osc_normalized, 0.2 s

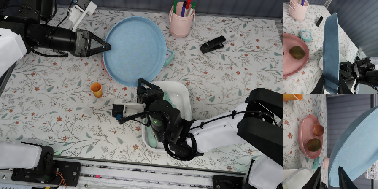R 261 36 127, 89 44 -15, 19 -4 98, 31. L 304 140 246, 28 -85 -45, -64 -51 58, 22. Camera -105 2 703, 50 4 -87, 9 -100 0

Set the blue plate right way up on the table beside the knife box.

[-0.002, 0.001, 0.001, 0.000, 0.000, 0.000, 0.37, 0.000, 0.000, 0.000, 0.000, 0.000, 0.000, 0.67]
